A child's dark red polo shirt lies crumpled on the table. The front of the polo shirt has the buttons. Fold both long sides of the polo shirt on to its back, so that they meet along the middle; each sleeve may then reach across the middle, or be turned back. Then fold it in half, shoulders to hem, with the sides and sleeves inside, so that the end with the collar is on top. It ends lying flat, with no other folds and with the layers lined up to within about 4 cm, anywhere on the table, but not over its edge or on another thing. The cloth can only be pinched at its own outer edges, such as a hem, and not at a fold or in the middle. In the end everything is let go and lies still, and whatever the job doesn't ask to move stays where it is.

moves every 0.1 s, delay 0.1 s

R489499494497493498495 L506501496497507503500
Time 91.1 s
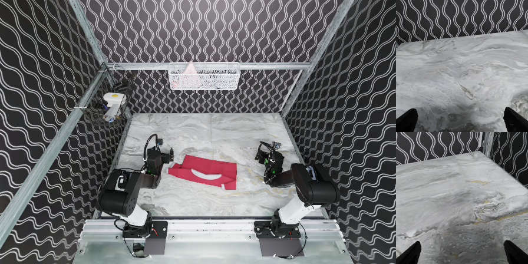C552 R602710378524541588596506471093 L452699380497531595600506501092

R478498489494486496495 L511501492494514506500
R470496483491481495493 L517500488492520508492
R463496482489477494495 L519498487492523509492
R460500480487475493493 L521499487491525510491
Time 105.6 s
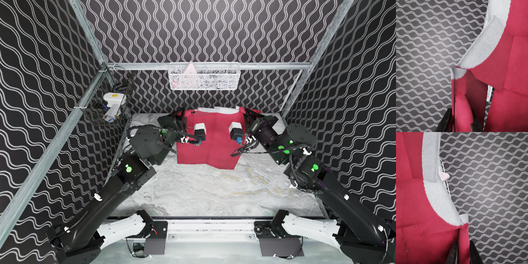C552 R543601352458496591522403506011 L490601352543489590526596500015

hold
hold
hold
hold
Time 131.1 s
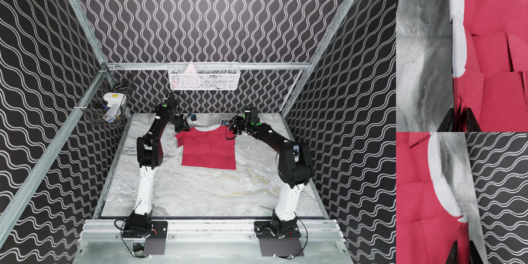C552 R544685411443556560514435575011 L487696410560577522512518402012

R501465488510504500490 L507419482513500495490
R502475494508503501490 L507431486512500495490
R503467486509504500490 L508422478512500495490
R502472494508504501490 L508428485513501495490
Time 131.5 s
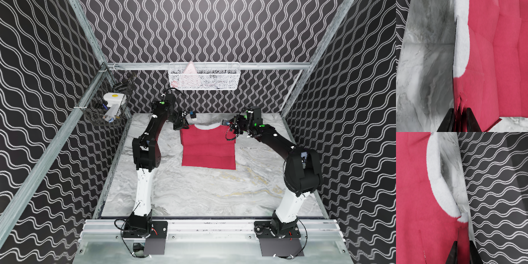C552 R544676406444552565515430570011 L487686406560576524512521403012

R501462488511504501490 L508419478513500495490
R501471494509504501490 L508429483513501495490
R502463488510505500490 L507420476513500495490
R502472495508504501490 L507431480513500495490
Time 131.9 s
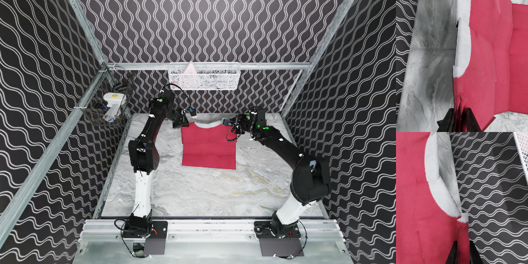C552 R543665400445546570517424563011 L487675401560575527512524404012

R502464487510505501490 L506422473513500495490
R503475492507504501490 L506431478512500495490
R503467485509505500490 L506422472513500495490
R503475492507504500490 L506431479513501495490
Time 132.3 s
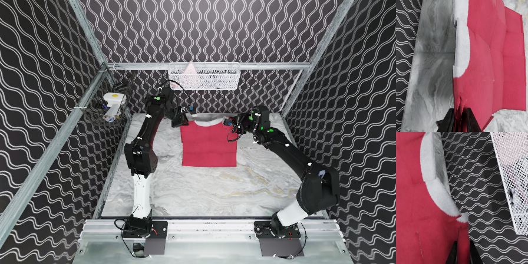C552 R543656396446541574518420557011 L487667396559575528513525404012

R503469483509505500490 L506421469516500495490
R503479489506504500490 L506428474516500495490
R503473481508504500490 L506421464517500494490
R503480489506504500490 L506433472515500494490
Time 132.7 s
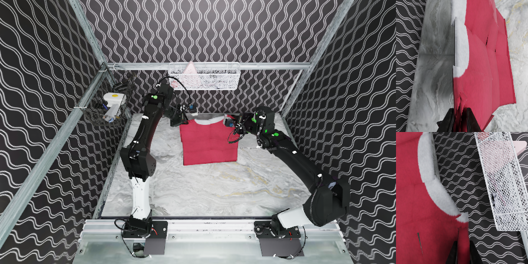C552 R543646389447534578519415550011 L488656389559574532513531406012

R503475479507505500490 L505433464515500495490
R503467471509505500490 L504429457517499495490
R503476478507505499490 L504437462515499495490
R504468475509505500490 L504427457518499494490
